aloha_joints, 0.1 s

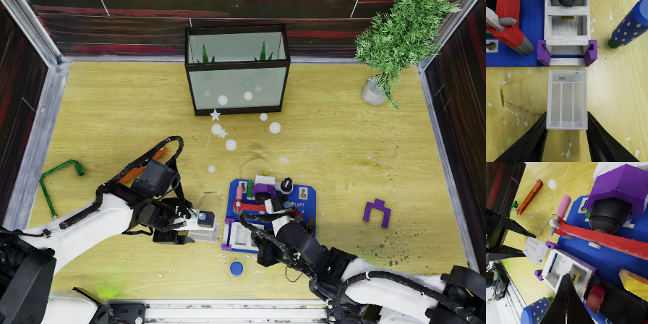R joints 55 77 16 22 -1 45, 183 -44 45, 44 63 -64, 32 -77 -55, 0. L joints -28 89 40 -30 28 66, 202 112 29, -5 -49 -87, -99 11 0, 48. Camera 4 -5 857, 42 -1 -91, 0 -100 1
[-0.489, 1.546, 0.703, -0.517, 0.481, 1.147, 0.53, 0.953, 1.343, 0.284, 0.382, -0.011, 0.791, 0.00]

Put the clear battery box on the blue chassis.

[-0.489, 1.554, 0.701, -0.509, 0.492, 1.144, 0.41, 0.950, 1.358, 0.269, 0.305, -0.014, 0.790, 0.00]
